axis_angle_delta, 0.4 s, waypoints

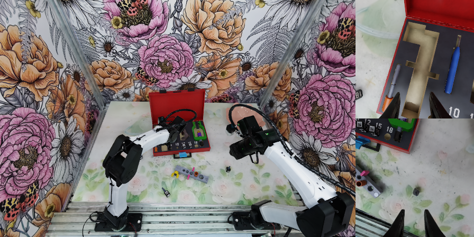R 252 -220 185, 32 15 -94, 41 -91 0, 28. L 394 120 85, 49 25 -84, 35 -93 -7, 39. Camera -137 54 881, 65 -1 -76, -1 -100 1

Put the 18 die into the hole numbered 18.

right position: 0.0 0.0 0.0; gripper: 2.8
left position: -8.8 9.0 1.0; rotation: 0.14 -0.49 0.86 33.7; gripper: 4.0
